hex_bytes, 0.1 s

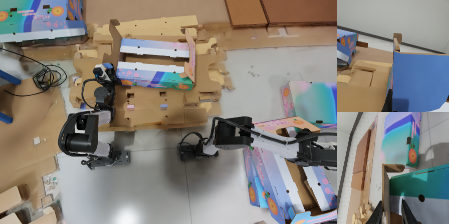R 605 766 207, 58 50 64, 9 75 -66, 25. L -254 783 537, 2 -13 99, 96 -26 -5, 3. Camera 1017, 3 93 36, 100 -3 0

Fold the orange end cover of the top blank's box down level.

8047F67E7800800800B99800800800800800800FFF
